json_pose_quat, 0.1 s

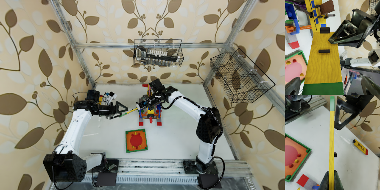R 289 82 243, -18 83 -52, 76 45 47, 6. L 240 166 277, 21 -85 -48, -16 -51 85, 92. Camera -124 31 871, 64 3 -77, 2 -100 -2
{"right": {"position": [0.289, 0.082, 0.243], "rotation": [0.275, -0.333, -0.807, -0.403], "gripper": 0.006}, "left": {"position": [0.240, 0.166, 0.277], "rotation": [0.495, 0.859, -0.017, 0.130], "gripper": 0.092}}

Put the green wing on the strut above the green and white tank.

{"right": {"rotation": [0.274, -0.332, -0.807, -0.403], "gripper": 0.000}, "left": {"position": [0.247, 0.162, 0.270], "rotation": [0.488, 0.862, -0.006, 0.136]}}
